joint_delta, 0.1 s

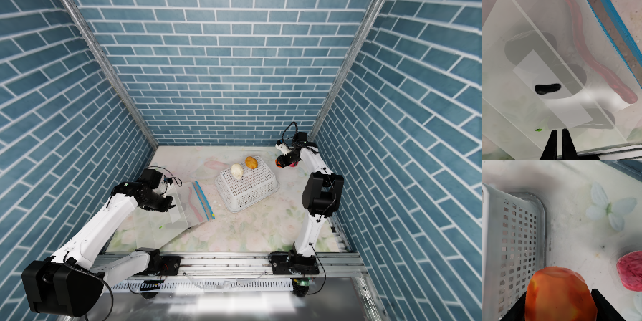R joints -7 119 103 -51 -18 -33, 496 -312 126, 41 27 -87, 51 -86 -3, 56. L joints -4 69 55 -66 3 3, 220 278 127, 18 -6 -98, -14 -99 3, 6. Camera -57 -61 801, 64 -1 -77, -1 -100 1

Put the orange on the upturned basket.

R539423531413534552459 L500500500500500500499
